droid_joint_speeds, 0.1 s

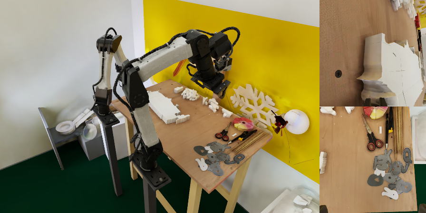R joints -13 78 98 -83 -7 -12, 281 -271 310, 46 2 -89, 2 -100 -1, 94. L joints 39 115 52 -38 64 34, 303 284 30, 51 -74 -43, -9 -55 83, 9. Camera -314 -764 740, 47 68 -56, 82 -57 0

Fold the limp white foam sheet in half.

[0.00, 0.00, 0.00, 0.00, 0.00, 0.00, 0.00, 0.00, -0.13, 0.07, -0.23, -0.18, -0.03, 0.95]
